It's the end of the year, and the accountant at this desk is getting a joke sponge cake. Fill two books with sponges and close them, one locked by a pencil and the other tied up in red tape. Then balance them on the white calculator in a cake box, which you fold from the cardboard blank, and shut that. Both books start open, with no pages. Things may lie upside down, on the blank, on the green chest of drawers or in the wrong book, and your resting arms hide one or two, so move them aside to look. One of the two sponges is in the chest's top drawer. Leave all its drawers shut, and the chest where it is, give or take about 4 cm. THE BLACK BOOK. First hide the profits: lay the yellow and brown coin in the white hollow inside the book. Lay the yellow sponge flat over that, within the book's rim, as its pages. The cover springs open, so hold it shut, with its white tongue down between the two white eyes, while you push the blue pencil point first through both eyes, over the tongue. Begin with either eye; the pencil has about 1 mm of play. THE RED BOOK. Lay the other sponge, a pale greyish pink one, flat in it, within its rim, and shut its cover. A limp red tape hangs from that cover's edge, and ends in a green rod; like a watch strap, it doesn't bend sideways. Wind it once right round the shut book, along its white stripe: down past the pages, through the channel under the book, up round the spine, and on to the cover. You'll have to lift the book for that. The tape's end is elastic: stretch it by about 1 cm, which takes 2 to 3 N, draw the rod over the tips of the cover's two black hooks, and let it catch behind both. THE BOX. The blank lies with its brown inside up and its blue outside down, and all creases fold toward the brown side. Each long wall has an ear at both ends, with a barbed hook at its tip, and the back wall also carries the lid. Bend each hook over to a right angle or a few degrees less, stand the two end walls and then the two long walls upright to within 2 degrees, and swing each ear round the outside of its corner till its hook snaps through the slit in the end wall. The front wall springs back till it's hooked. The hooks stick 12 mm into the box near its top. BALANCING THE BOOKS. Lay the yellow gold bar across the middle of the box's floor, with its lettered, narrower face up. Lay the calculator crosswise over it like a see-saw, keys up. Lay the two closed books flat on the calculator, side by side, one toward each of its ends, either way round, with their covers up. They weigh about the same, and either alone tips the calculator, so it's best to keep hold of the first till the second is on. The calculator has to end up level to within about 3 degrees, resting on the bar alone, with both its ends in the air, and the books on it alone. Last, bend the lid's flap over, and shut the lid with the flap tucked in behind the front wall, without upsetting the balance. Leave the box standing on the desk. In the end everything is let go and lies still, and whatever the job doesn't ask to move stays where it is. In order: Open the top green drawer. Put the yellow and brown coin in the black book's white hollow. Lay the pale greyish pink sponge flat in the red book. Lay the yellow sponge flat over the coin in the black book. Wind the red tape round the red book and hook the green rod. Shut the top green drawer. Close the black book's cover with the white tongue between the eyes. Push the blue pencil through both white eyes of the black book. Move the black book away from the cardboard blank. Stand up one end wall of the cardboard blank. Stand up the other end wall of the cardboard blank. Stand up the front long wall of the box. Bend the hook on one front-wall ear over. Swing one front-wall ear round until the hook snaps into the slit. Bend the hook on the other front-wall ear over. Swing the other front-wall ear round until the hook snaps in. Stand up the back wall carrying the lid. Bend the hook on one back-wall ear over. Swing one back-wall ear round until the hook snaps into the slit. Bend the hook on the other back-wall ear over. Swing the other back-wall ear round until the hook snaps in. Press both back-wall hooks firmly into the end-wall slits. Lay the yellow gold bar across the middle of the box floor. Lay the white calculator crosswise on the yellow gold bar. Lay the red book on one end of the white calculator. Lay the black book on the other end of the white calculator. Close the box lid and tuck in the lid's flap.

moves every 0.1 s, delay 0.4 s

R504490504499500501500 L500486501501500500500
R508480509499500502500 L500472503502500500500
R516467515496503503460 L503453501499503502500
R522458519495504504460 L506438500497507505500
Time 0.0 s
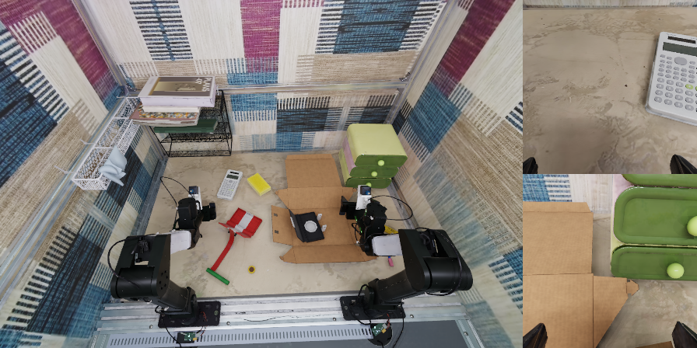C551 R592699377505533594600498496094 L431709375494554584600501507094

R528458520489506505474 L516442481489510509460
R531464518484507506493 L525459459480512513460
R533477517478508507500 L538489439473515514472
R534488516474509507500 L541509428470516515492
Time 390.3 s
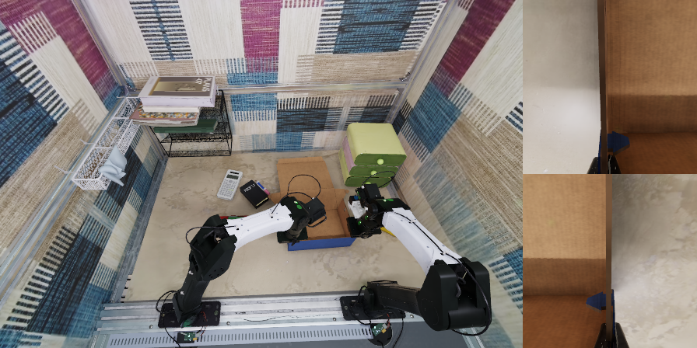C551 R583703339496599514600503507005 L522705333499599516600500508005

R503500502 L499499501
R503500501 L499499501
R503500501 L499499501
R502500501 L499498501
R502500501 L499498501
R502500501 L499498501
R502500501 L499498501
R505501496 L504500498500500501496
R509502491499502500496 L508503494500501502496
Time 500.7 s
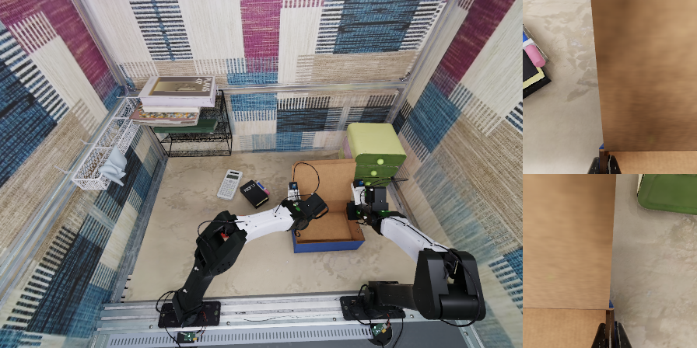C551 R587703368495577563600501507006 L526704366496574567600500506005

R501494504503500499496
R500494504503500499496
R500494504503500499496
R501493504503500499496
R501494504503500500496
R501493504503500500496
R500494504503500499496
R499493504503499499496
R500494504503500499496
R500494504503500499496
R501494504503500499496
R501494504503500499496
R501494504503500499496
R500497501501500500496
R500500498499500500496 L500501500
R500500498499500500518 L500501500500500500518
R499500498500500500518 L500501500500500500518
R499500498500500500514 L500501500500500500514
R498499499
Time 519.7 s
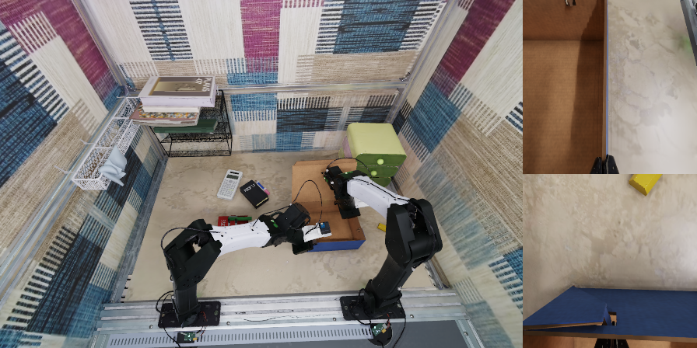C551 R586704360539592508506507400004 L545703328571571504506500400003

L499502499
L499502499
L499502499
L499502499
L499502499
L498502500
L498502500
L498502500
L498502500
L497502500
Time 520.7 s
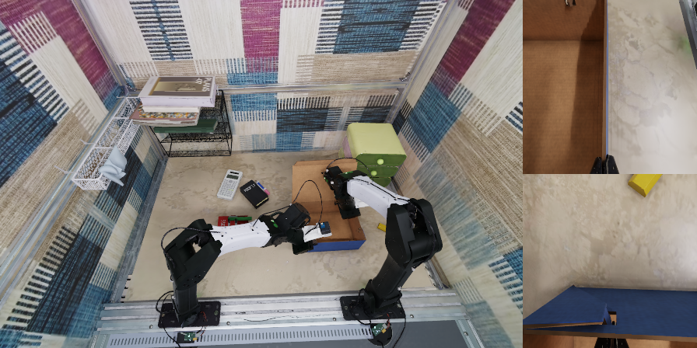C551 R586704360540591508506506400004 L546703328571570503505499400003

L497502500
L497502499
R499501501500504501497 L497502499
R499502501499507501497 L497502499
R498503501499509501497 L497502500
R497504501500510501497 L496503499
R498504500500510502497 L496503499
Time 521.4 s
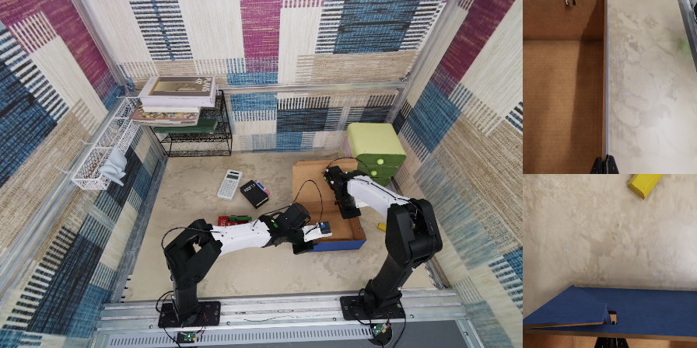C551 R587704360540591508506506400004 L546703328571570503505499400003

R498504500500511502497 L496503499
R498504499500511502497 L496503499
R497504499500512502497 L496502499
R497504499500510502497 L496503499
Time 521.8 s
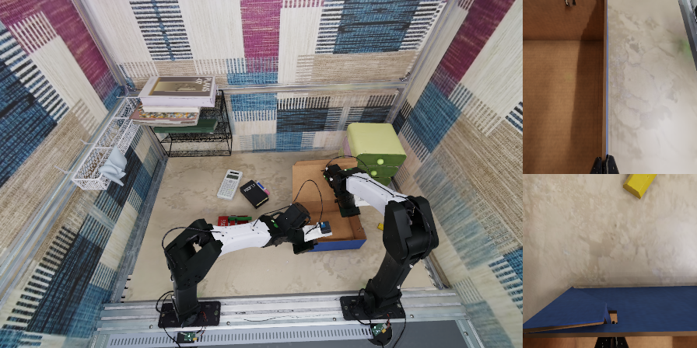C551 R587704361541591504500505400004 L546703328572570503506499400003

R497505498500508502497 L496503499
R498504499501505501497 L496503499
R499503499502504501497 L496503498
R499503499502504501497 L496503498
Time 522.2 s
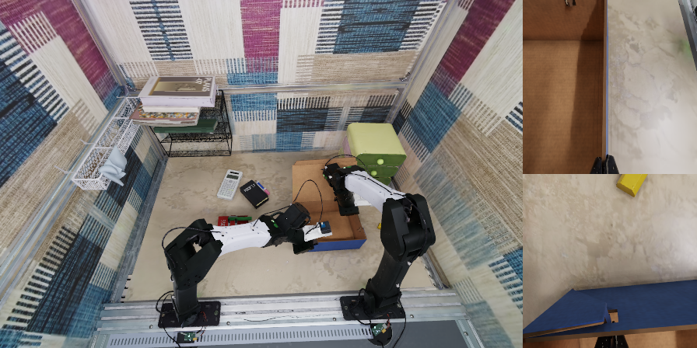C551 R586703361541591502494504400004 L546703329572570503506499400003

R499503499502504501497 L496502499
R499503499502504501497 L496503499
R499503499502504501497 L496503499
R499503499502504501497 L496502498
R499503499502503501497 L496503499
R499503499 L496502499
R499503499 L496503499
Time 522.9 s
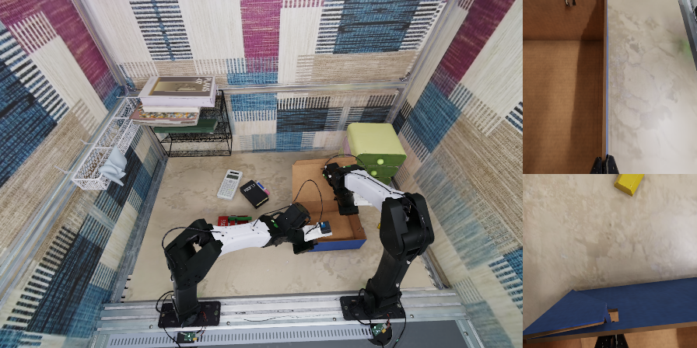C551 R586703361541591501492505400004 L546703329572570503506499400003

R499503499 L496502499
R499503499 L496503499
R499502499 L496503499
R499502499 L496502498
